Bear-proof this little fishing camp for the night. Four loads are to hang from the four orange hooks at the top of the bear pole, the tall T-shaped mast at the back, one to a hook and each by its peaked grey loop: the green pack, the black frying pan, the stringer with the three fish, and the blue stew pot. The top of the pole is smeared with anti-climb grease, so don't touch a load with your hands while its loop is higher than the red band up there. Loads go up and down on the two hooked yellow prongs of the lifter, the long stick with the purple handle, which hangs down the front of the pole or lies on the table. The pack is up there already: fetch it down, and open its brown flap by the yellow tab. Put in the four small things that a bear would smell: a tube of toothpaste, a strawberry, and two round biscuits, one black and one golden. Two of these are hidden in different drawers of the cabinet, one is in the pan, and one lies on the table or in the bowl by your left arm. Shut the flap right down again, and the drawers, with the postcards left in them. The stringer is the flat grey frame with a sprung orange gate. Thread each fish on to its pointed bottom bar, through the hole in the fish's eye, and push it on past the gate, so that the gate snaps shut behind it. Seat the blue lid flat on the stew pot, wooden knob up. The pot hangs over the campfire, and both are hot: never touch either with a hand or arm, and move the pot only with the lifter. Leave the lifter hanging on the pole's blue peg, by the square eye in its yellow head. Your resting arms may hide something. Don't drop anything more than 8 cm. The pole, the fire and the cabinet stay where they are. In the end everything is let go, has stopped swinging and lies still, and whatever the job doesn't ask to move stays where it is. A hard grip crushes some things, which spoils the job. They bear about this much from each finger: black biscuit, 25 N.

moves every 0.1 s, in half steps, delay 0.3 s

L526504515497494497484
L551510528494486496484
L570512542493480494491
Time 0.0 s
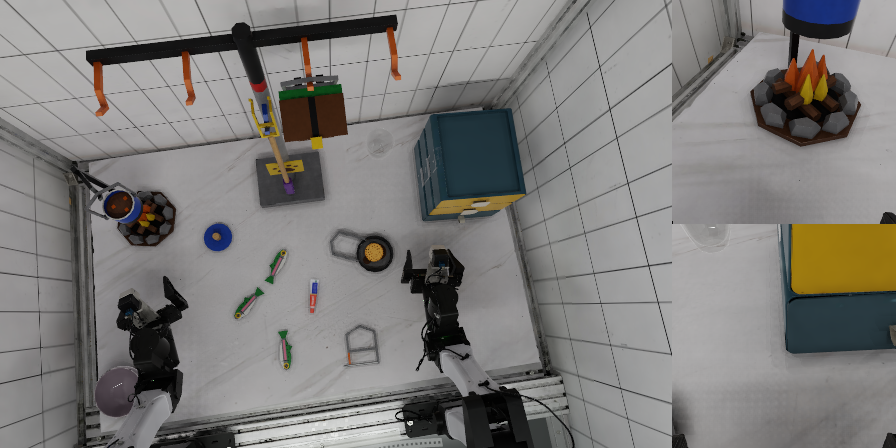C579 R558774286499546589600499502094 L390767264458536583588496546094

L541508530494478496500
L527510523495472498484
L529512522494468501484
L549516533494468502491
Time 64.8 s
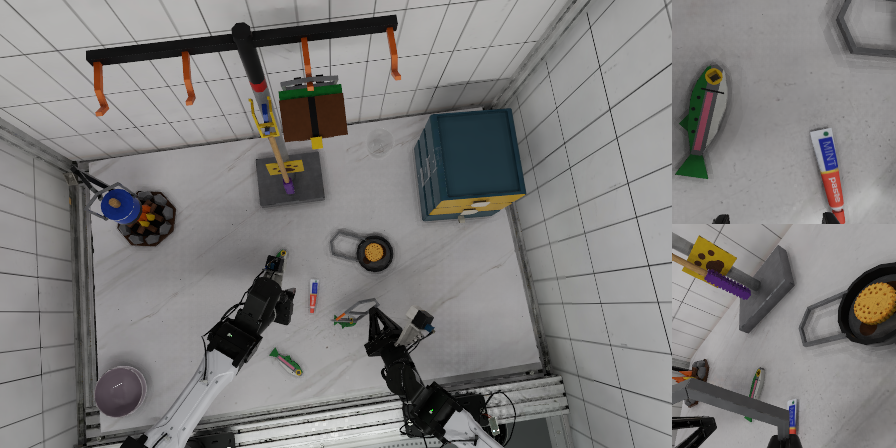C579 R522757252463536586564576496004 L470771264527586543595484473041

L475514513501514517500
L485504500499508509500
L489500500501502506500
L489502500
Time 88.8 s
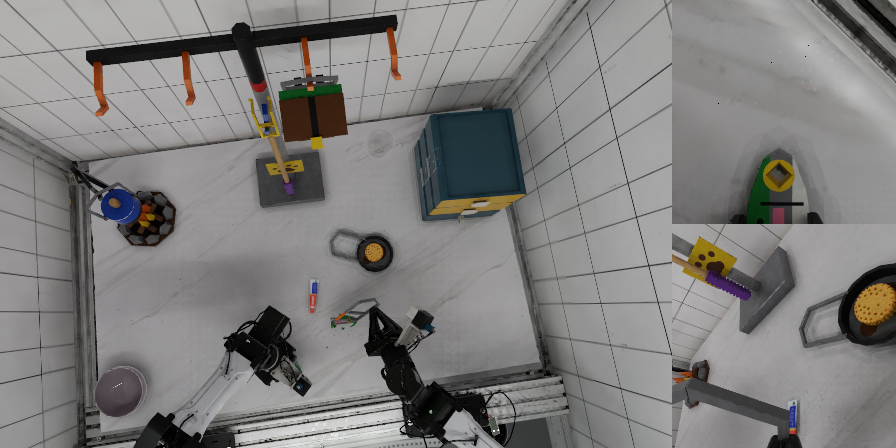C579 R522757252463536586564577496004 L474791216537588471440499420027

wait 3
L500454500
L501408502
L501374528501494491490
L505356557507490482490
L511366576504486470490
L513382586500486461490
L529386588498490449490
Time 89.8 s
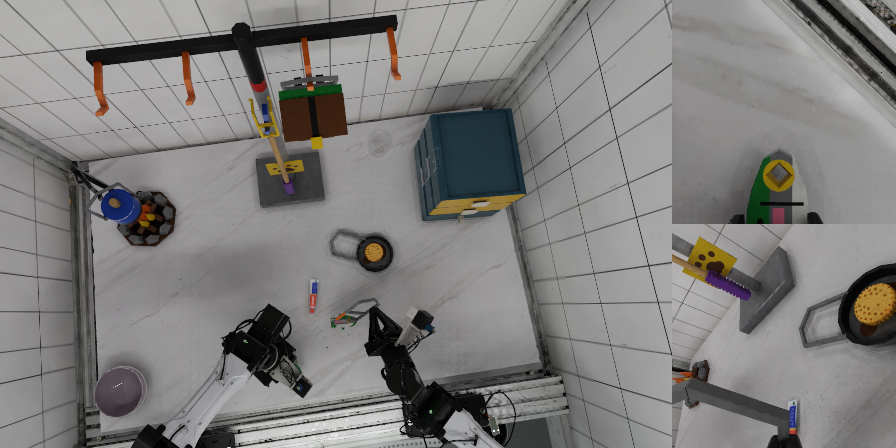C579 R522757252463536586564577496004 L475780218539588472440501420027

L545390590494494440490
L554398590488494431490
L560398594485494426490
L570422568488502431490
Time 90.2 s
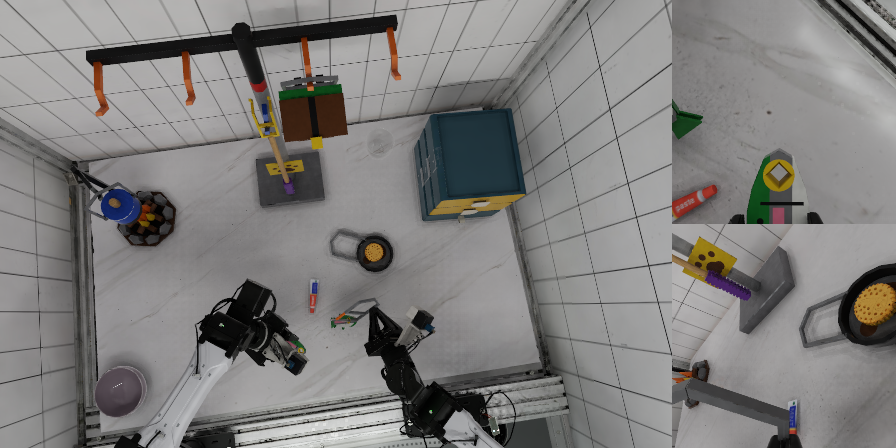C579 R522757252463536586564577496004 L478762233558579479450514415027

L582444543495512437490
L563462519498512455490
L540468511503508471490
L518468512507504482490
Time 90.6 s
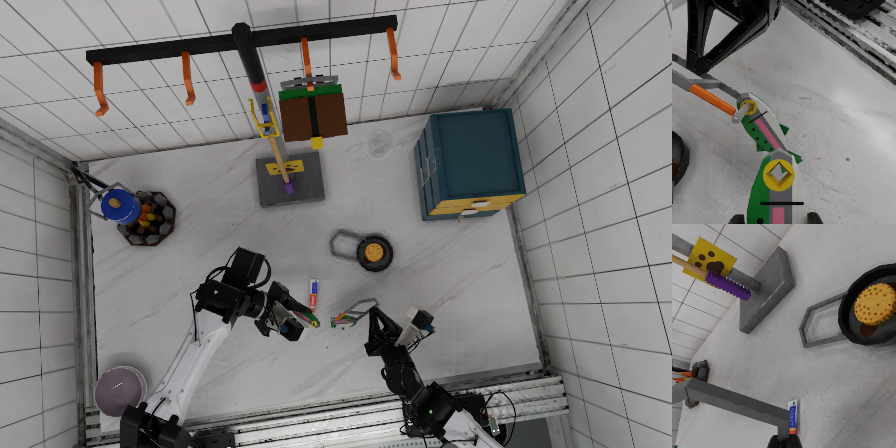C579 R522757252463536586564577496004 L488752247580555476458522412027

L508470514508500488490
L506474515509500490490
L504476514509500492490
L503480512508500492490
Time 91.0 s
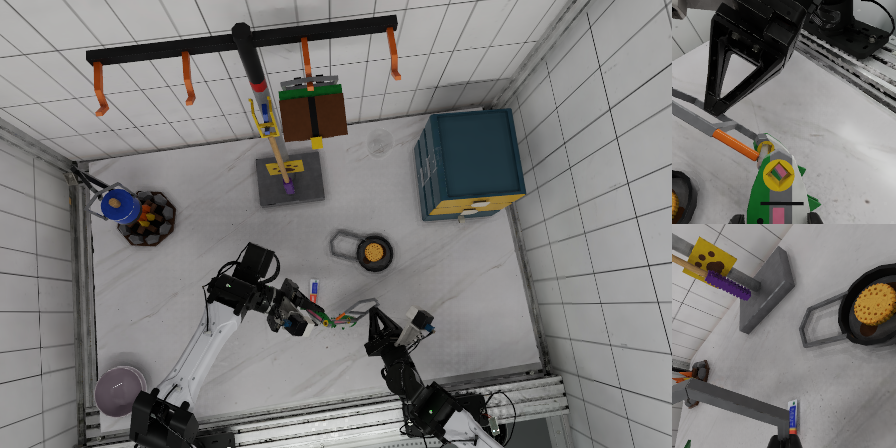C579 R522757252463536586564577496004 L493751247585544471458524412027

L501486508505500496490
L499492503
hold
hold
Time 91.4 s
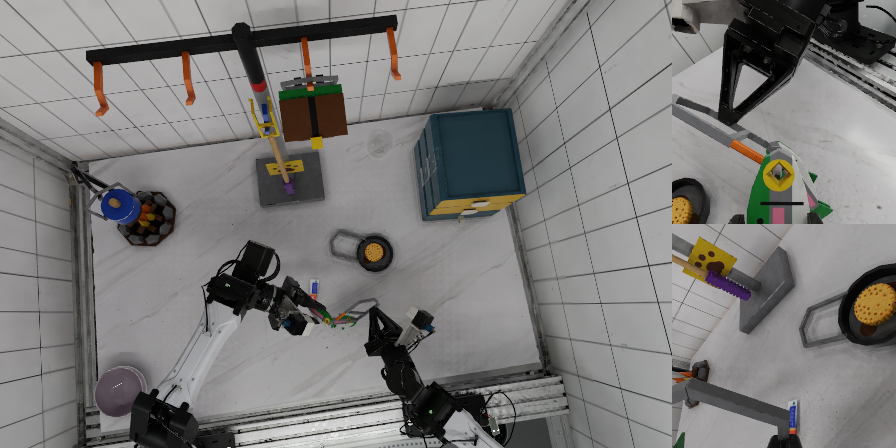C579 R522757252463536586564577496004 L494749248586542472459527413027

hold
L500506500
L500512500496500502490
L500518500
L500518500
L500518500
L500518500494500502490
L500518500494500502490
L500518500494500502490
L499512498
L499506498
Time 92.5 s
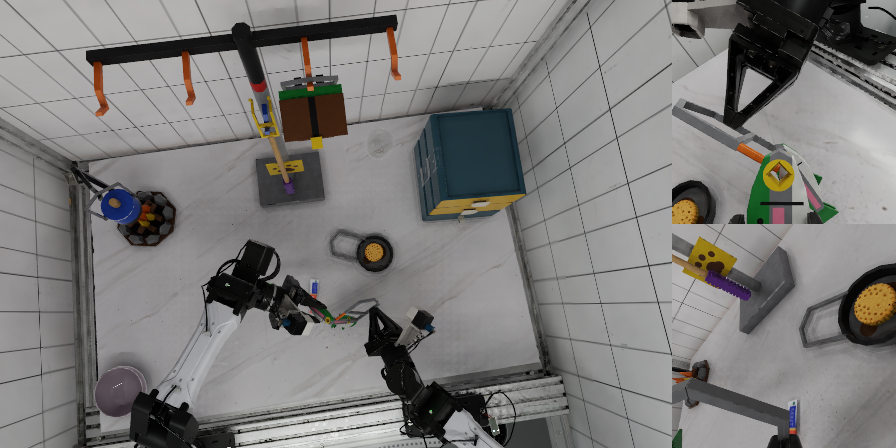C579 R522757252463536586564577496004 L495749248587541472459529414027

hold
hold
hold
L499506498
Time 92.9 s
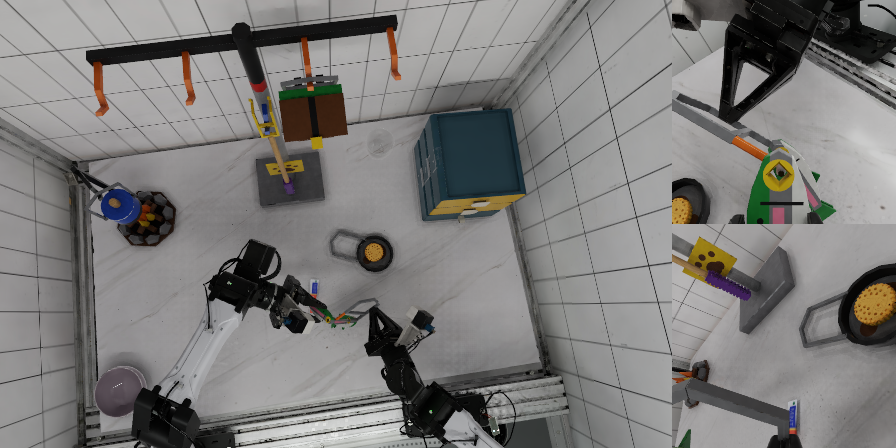C579 R522757252463536586564577496004 L495750248586542472459527413027

L501512497496500502490
L502516499
L502516499494500502490
L502518499
L502518499495500504490
L501516502
L498514501
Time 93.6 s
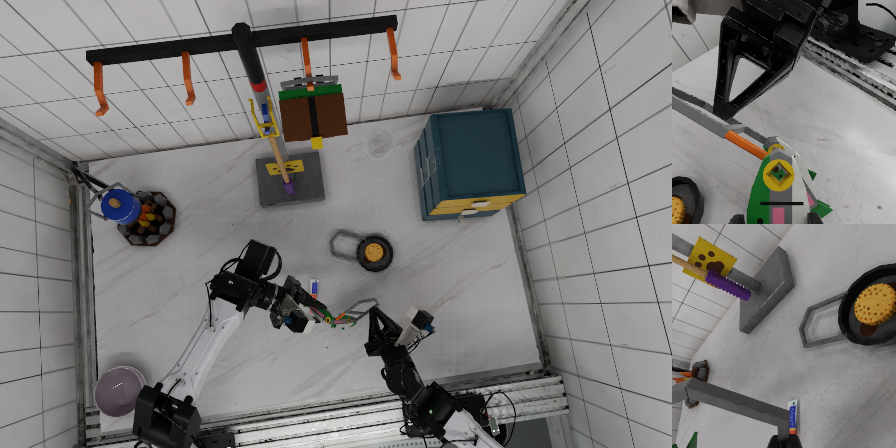C579 R522757252463536586564577496004 L495752248586541471458525413027

L503514503
L510512502500502504490
L514514503502504504490
L517512504502504506490
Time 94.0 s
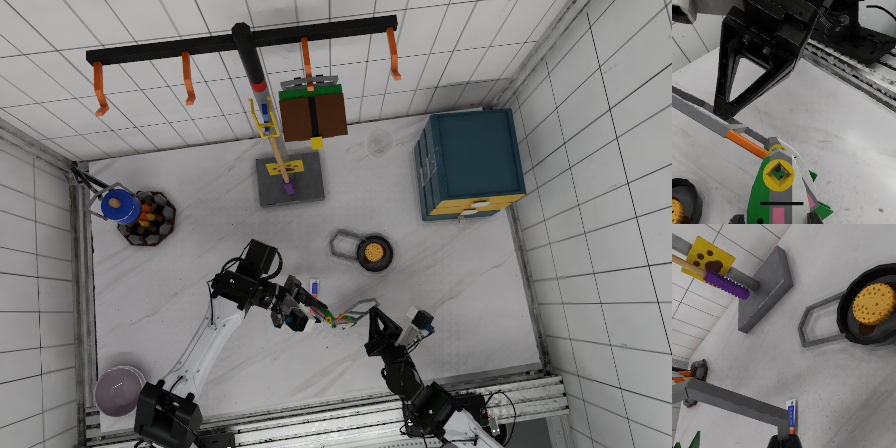C579 R522757252463536586565576496004 L495753248587540470459525412027

L512510503502502506490
L508504503504502505490
L504500505504500505490
L504500505504500505490
